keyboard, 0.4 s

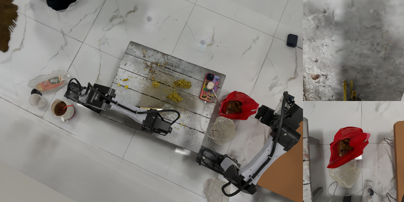R 514 1123 147, 18 89 42, 90 2 -43, 92. L -3 1405 132, 1 100 0, -33 1 -94, 2. Camera 1428, 0 98 18, 100 0 0

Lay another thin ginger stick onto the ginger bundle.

L> a1 f2 x2
